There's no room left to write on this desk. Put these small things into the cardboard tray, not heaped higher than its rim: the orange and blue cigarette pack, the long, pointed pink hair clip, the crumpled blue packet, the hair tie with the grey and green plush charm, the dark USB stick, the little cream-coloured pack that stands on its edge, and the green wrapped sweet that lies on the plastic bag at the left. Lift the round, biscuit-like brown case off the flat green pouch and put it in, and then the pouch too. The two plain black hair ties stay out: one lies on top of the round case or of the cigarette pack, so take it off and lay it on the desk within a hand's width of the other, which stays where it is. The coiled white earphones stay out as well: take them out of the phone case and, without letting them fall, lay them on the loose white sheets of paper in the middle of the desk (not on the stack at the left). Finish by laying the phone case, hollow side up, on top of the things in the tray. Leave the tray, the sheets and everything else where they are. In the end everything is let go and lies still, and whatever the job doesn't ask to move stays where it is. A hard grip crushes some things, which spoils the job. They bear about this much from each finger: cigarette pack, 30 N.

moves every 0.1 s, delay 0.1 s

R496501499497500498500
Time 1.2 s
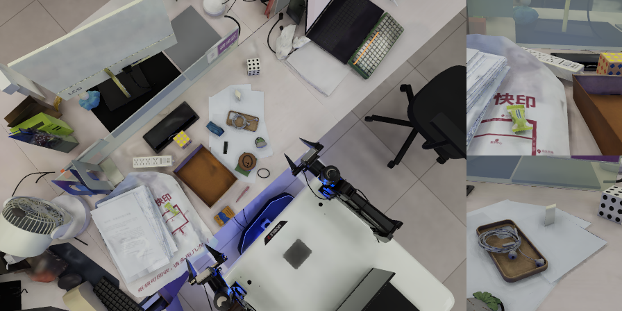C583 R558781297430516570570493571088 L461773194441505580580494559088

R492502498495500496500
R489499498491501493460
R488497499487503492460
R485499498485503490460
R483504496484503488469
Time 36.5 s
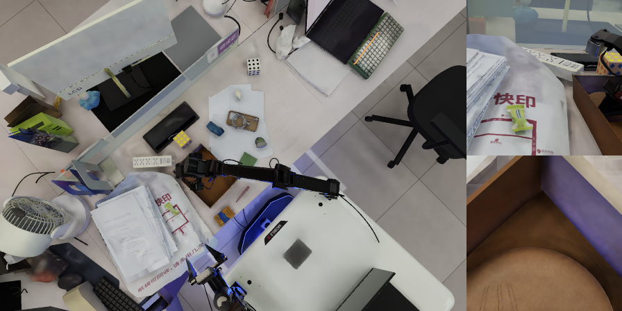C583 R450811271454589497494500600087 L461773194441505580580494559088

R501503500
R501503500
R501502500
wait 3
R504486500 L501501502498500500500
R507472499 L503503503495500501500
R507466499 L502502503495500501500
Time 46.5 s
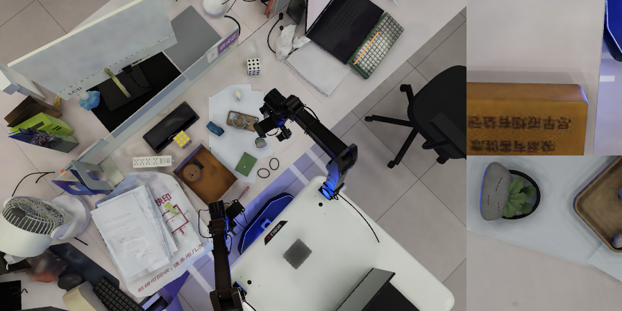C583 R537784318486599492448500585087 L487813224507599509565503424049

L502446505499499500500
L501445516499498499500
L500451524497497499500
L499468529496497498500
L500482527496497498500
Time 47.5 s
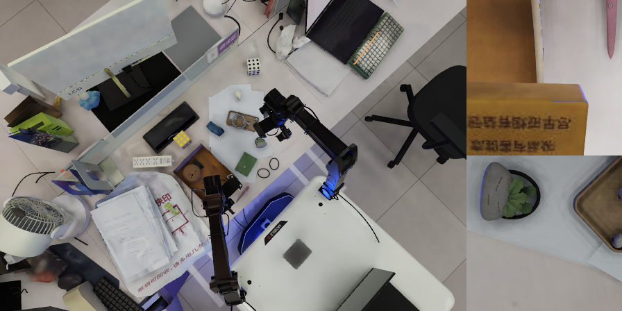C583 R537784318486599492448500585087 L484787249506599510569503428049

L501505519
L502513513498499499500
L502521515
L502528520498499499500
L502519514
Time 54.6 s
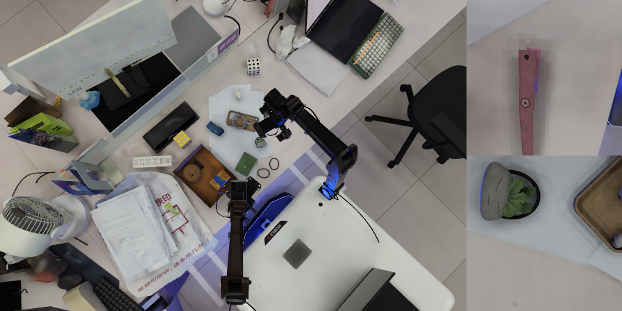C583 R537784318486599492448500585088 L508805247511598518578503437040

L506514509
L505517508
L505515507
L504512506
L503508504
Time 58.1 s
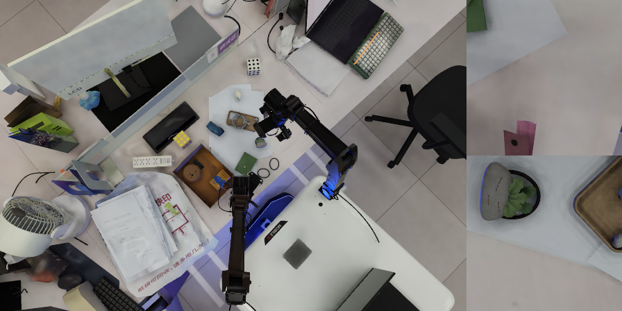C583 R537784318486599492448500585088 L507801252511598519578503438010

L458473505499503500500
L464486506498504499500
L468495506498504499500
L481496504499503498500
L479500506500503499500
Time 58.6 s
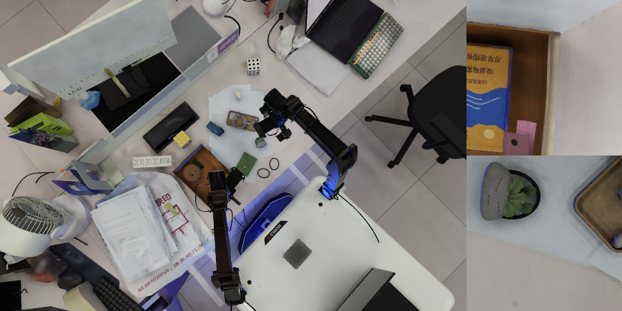C583 R537784318486599492448500585088 L488791256511598519577504436010

L475504509500503499500
L468507511499503499500
L477504506
L483511506500503498500
L482517509500503498500
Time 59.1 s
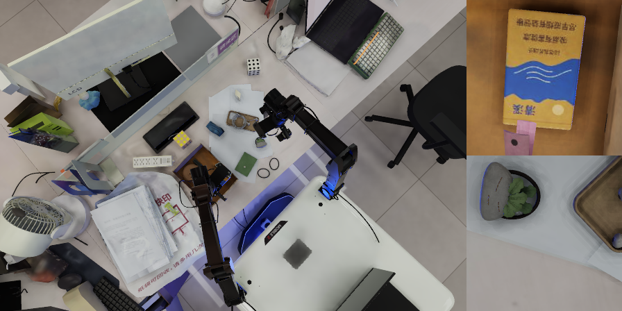C583 R537784318486599492448500585088 L476793260511598518576504435010

L477523512501503498500
L482515508
L491514507
L497516507
L498519507
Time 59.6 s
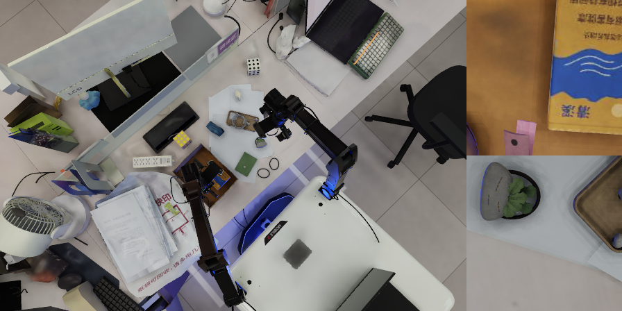C583 R537784318486599492448500585088 L468802263512598518574503433010

L498517505500502499500
L497512504
L498508503
L499506503
L500506503
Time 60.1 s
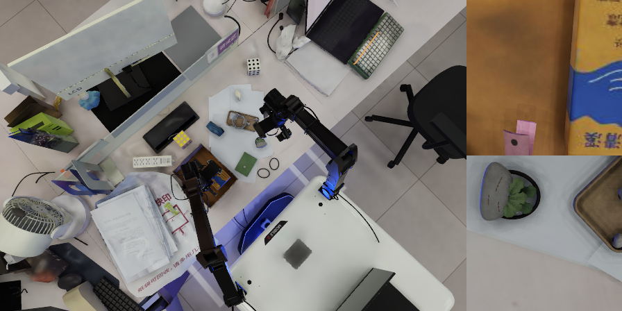C583 R537784318486599492448500585088 L466809265513598518574503432010

L501508502
L501508501
L501508501
L501506501
L502503501
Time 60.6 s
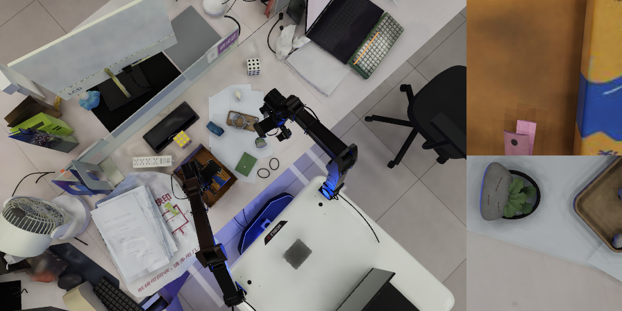C583 R537784318486599492448500585088 L466812265512598518573503432010

hold
hold
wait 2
L501500501501501499509
L501500501501501499509
L500500500500500500507
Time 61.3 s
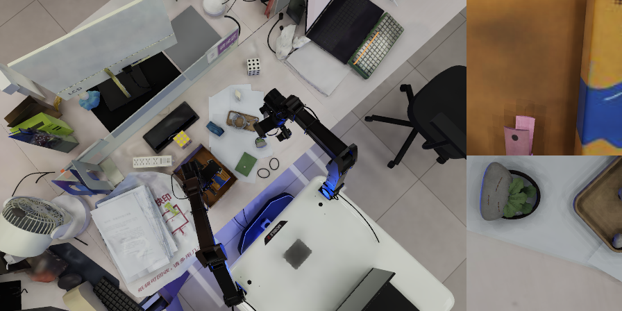C583 R537784318486599492448500585088 L466812266513597518573503432015

hold
hold
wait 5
L499487497
L498475495500498500500
L496469492500491500515
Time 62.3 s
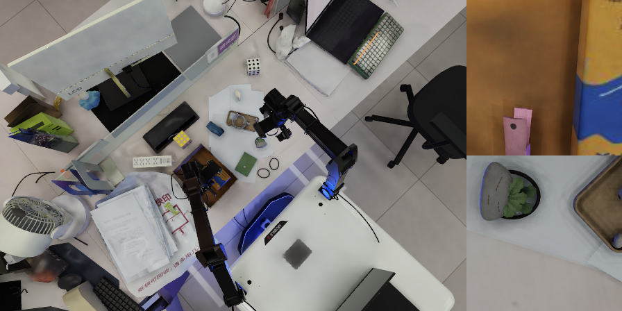C583 R537784318486599492448500585088 L466811265514598517573502432019

L494468492500485501515
L491473489499480501508
L490478486499479500500
L487480484499478500500
L486482483500477501500
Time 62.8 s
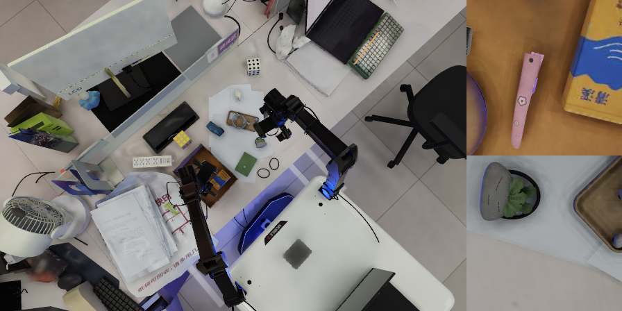C583 R537784318486599492448500585088 L463799260508598519587502451033

L485485482500477501500
L485486482501477501500
L483488482502477501500
L483490482502477501500
L482492483503478501500
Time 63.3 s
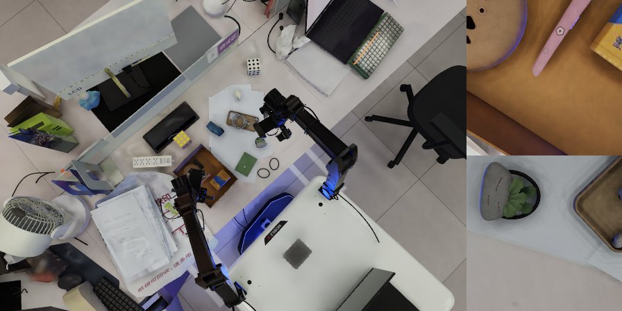C583 R537784318486599492448500585088 L456793250500598519599503488033

L482493483503478501500
L481493483503478501500
L481494482503477501500
L481496482504477502500
L481496482504478502500
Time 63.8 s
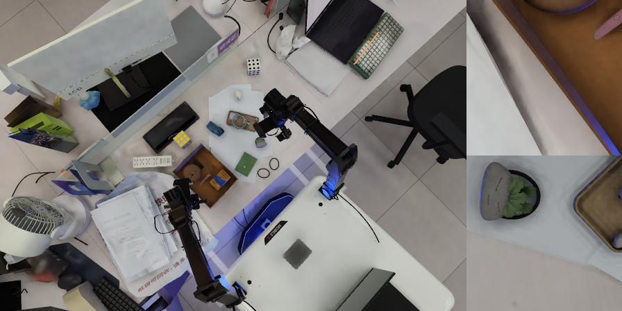C583 R537784318486599492448500585088 L449792242493598520598503518033

L481496483505478501500
L481497482505478501500
L482499483505479501500
L484499486505481502500
L487498490504485502500
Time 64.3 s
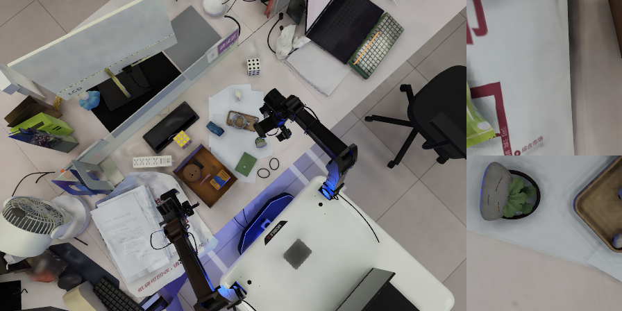C583 R537784318486599492448500585088 L441792233486597521587502549033

L489498492504486502500
L491498493504487501500
L491499494504488501500
L492498495503490501500
L492498496503491502500
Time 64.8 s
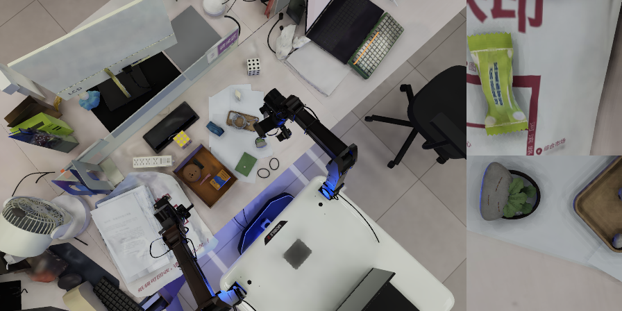C583 R537784318486599492448500585088 L438792229481596522575500566033

L492498495503492502500
L492499494503492502500
L494499497502495501500
L496498499
L497497501
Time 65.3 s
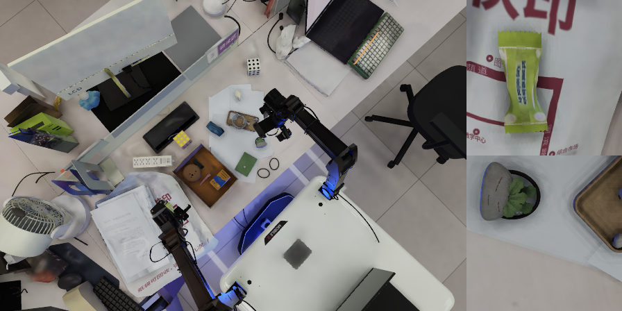C583 R537784318486599492448500585088 L436792226479595522569498573033

L497498501
L498498501
L498498501
L498498501
L498498500
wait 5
L495510505500498501500
L491519510501496502500
L493518508500497501500
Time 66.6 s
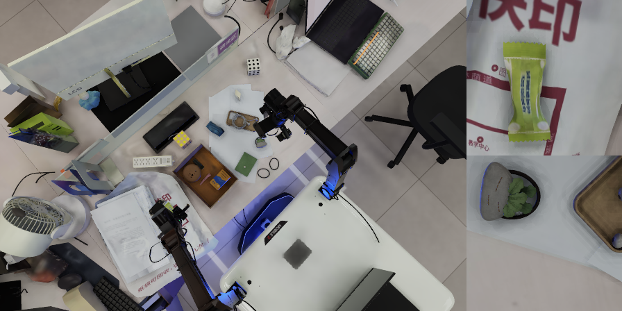C583 R537784318486599492448500585088 L434793228476594523567499574033

L496518506
L495518505
L495520505
L497517503499499499500
L497514503
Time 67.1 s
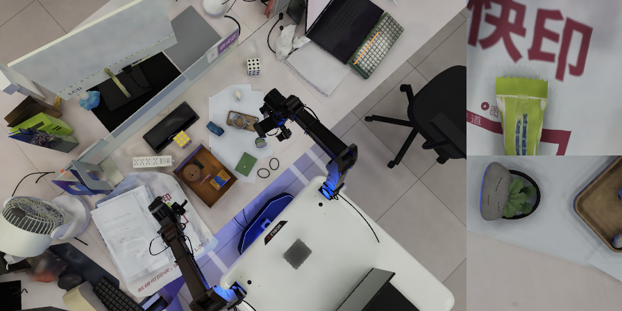C583 R537784318486599492448500585088 L431800231475594523566499575033

L498511501
L499510501
L498510501
L499512501
L499513500
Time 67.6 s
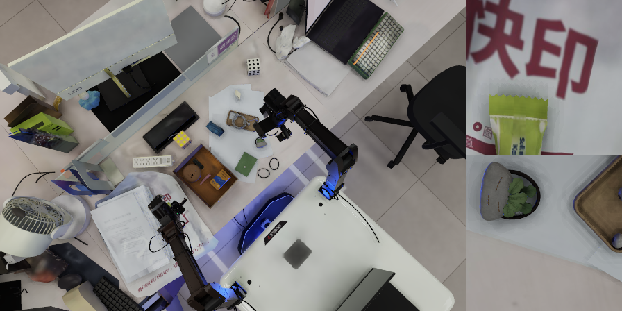C583 R537784318486599492448500585088 L430803232475594523565499576033

L499511499
L500508499499500500494
L501506498499500500494
L501505499499500499488
L502504499499500499488
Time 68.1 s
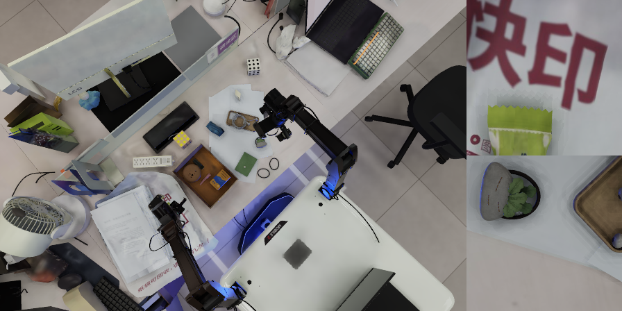C583 R537784318486599492448500585088 L429806232474594523565499576026

L502504499499500499488
L502503499499500499489
L502503499500500499494
L502503499500500499494
L501502499500500499494
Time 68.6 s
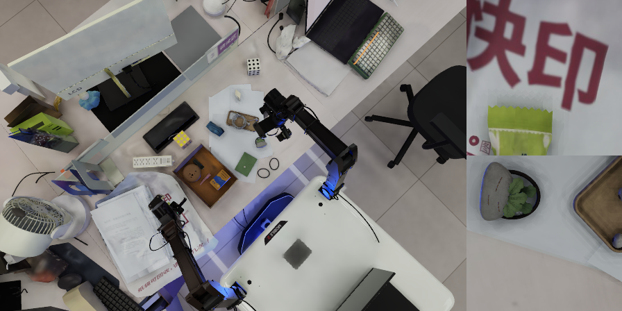C583 R537784318486599492448500585088 L429806232474594523565499576020

L501501499500500499504
hold
hold
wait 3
L502490499
L502478499
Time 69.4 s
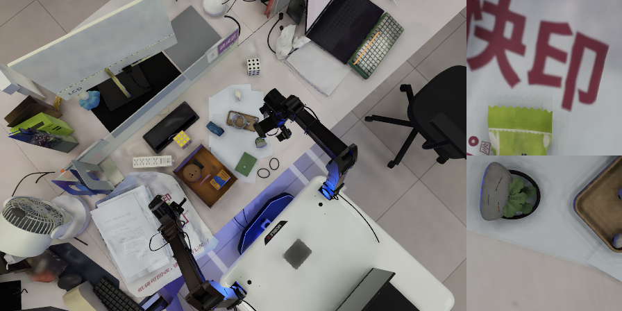C583 R537784318486599492448500585088 L429806232475594523565499576020

L511463511
L518452525
L523460532502503502500
L522473530501504502500
L518483528499504502500
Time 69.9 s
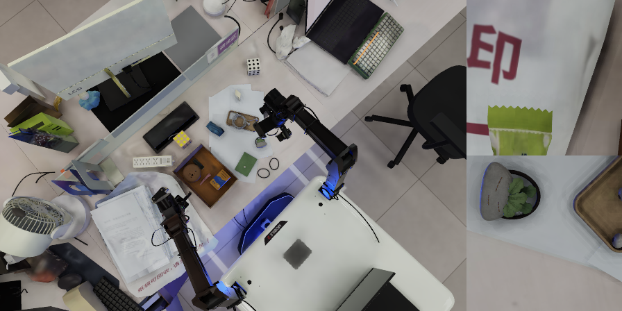C583 R537784318486599492448500585088 L438791242477594524568498574020

L511489518
L511492521501503502500
L513494527501504502500
L518494535502506502500
L513495524501504501500
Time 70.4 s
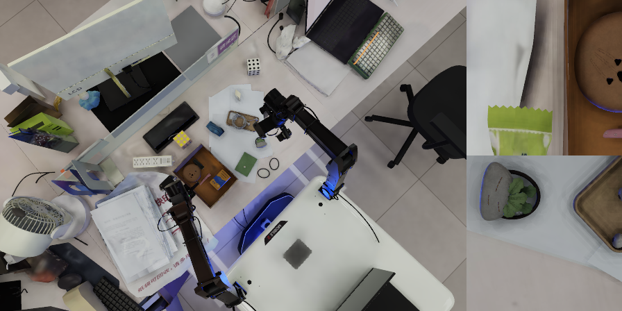C583 R537784318486599492448500585088 L445789252479595524572499569020

L509502523501504502500
L506509527501505502500
L510513533502506502500
L508507525502505502500
L501508518503504502500
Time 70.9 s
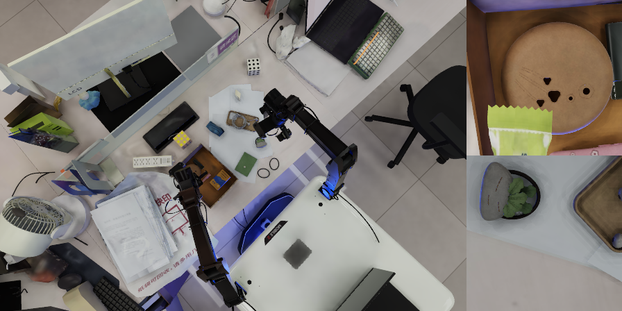C583 R537784318486599492448500585088 L451795263482595524577499563020

L495510515503503502500
L495514515503503502500
L497512514503502502500
L497506513503502502500
L498503511503502502500
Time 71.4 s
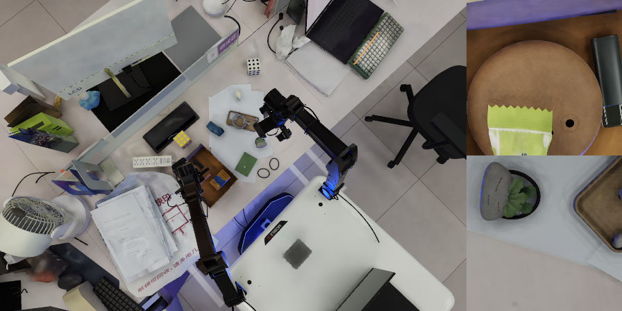C583 R537784318486599492448500585088 L451802267482595525579499561020

L498502509503502502500
L497500509503501502500
L497502509
L497503509
L497501509503501501500
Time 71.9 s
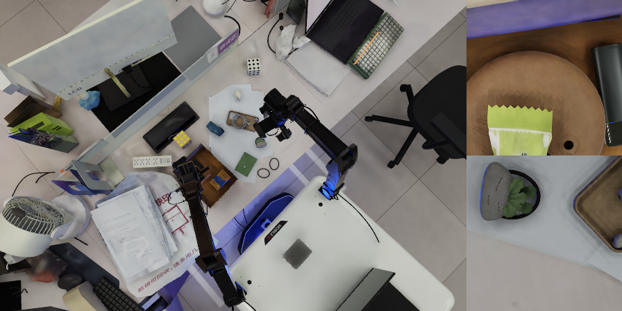C583 R537784318486599492448500585088 L451806269482595525580499560020

L497499508503501502500
L497496508503500502500
L497495507503500502500
L497495505502500502500
L497494505503500502500
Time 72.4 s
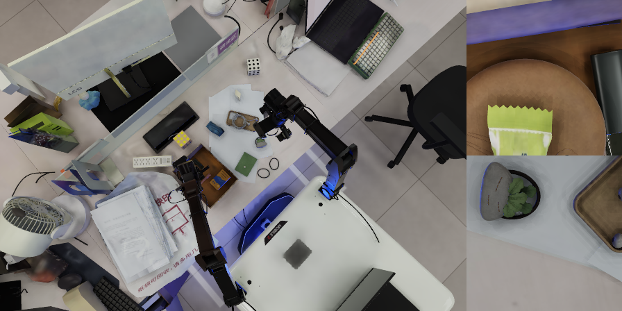C583 R537784318486599492448500585088 L451808270483595526580499560020

L497494505503500502500
L497494505502500502500
L498494504
L499495502
L500499501
hold
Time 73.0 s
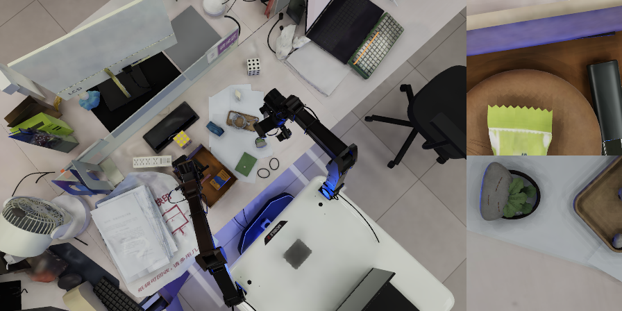C583 R537784318486599492448500585088 L450807271481594527580499560020

hold
L500499500501500500514
L500499500501500500508
hold
L500498501
hold
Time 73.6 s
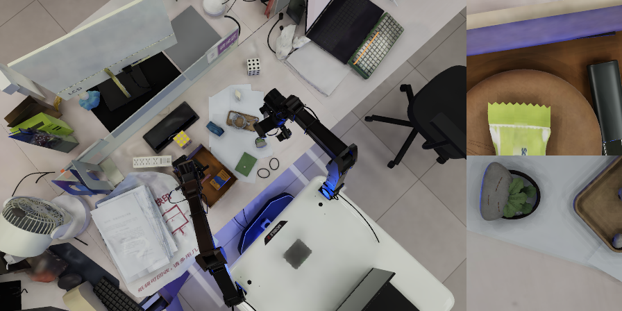C583 R537784318486599492448500585088 L450807271481594527580499560028

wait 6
R496504494500498500500 L504487493
R491507488500496500500 L508475485
R490507488501496500500 L509473484
R487508485502493500500 L507479478
R485510481502490499500 L505486469
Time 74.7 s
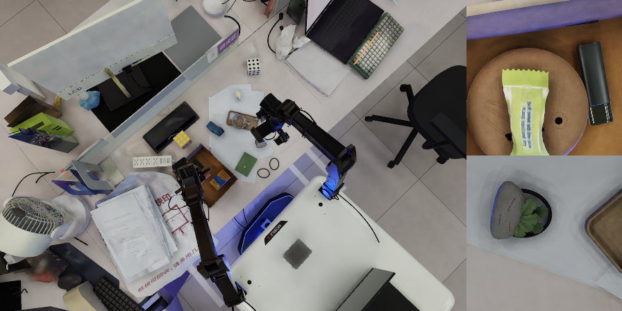C583 R534786313487599491442500582088 L453796266481594530581498559028

R482512477501488499500 L503483465
R488508486501492500500 L500487477
R488510486501491500500 L499491476499502500540
R485513481501489499500 L499495468498503500540
R481516475501487499500 L497490463498503500540
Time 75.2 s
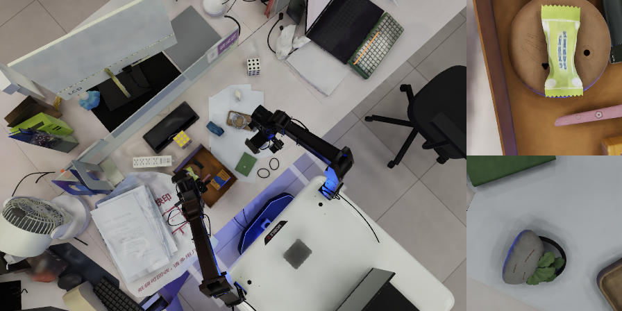C583 R528790305489599490431500573088 L453790254481594529581498559051

R487512483501491499500 L497492476499503500527
R487512485501491499500 L498495475499504500514
R485513481501489499500 L499497468498504499505
R481516475500487499500 L496492462499504500500
R487511483500491500500 L497495474499504500500
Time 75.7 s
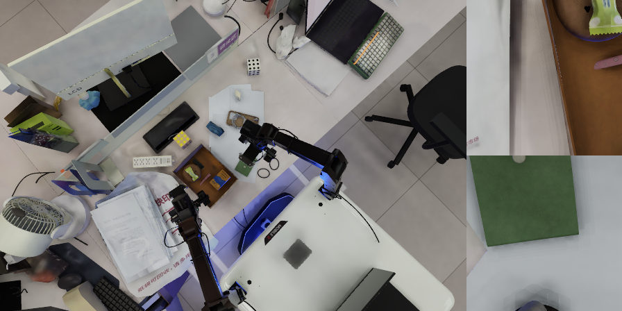C583 R519796293492599489418500557088 L452784237482594530583499556087

R490510488501494500500 L498497474498504500500
R490509489501494500500 L498498469498505499500
R489511486500494499500 L496495462498505500500
R492508490500495499500 L497497473499504500500
R496504496 L498499473498504499500
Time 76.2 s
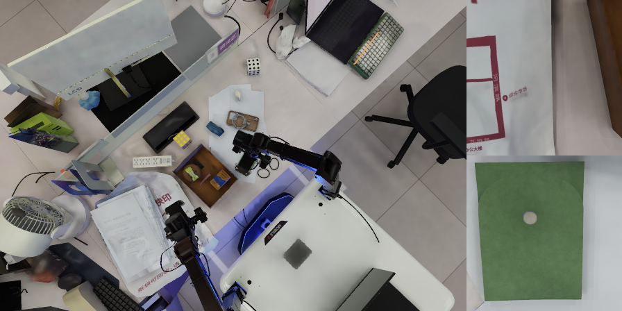C583 R516800287494599488413501550088 L450780225482593531586500552087

R498501500 L498499468498505499500
L496496461498505499500
L498498473498504499500
L499500474498504499500
L498501469498505499500
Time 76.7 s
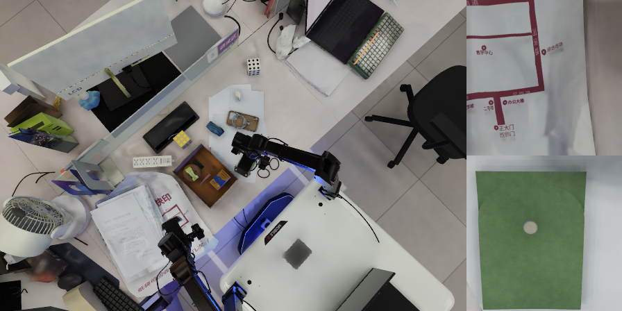C583 R515800287494599489413500549088 L448777210483593531588500547087

L496498461498505499500
L498500473499505498500
L499501474499505498500
L498502472499505498500
L498501470498505498500
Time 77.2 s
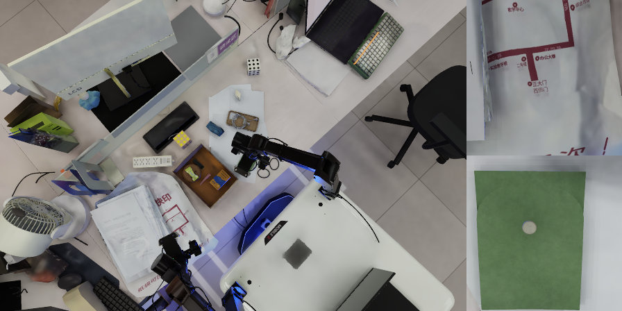C583 R515801287494599489413500549088 L445774195483593532590501543087

L499501476499505498500
L501503484499504498500
L501504488499504498500
L500505489499503498500
L500505489499502498500
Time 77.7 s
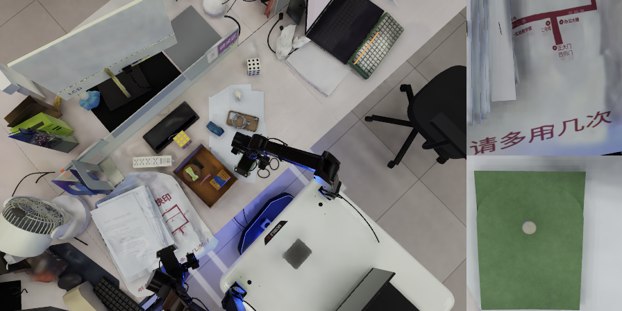C583 R515801287494599489413500549088 L443773187484593532592502540087

L500505491500502497500
L501505493500502497500
L501505494500502497500
L501505494500502497500
L501505493500502497500
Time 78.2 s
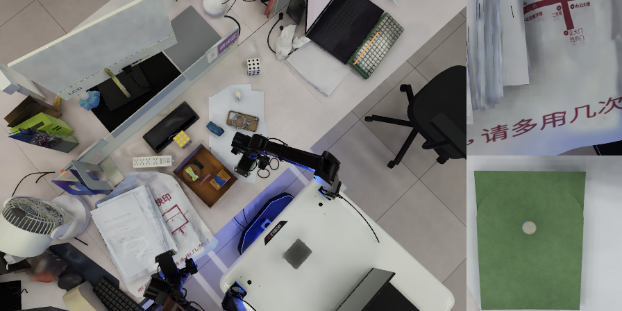C583 R515801287494599489413500549088 L442774183485593532592502538087

L502505496
L503505499
L503505501
L503504501
L502503500
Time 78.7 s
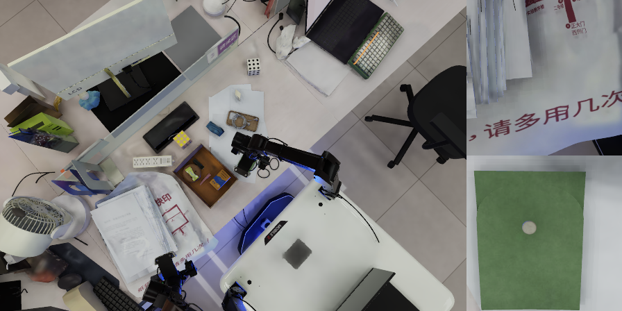C583 R515801287494599489413500549088 L442774182486594532593501537087

L501502500
hold
hold
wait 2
R497510495500501500500
R495519490
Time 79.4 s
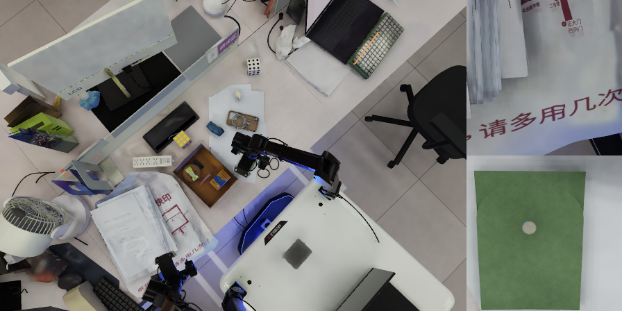C583 R514801287494599489413500549088 L442775182487594532593500537087

R496516491
R497515495
R498515497
R499517495500502500500
R499514496
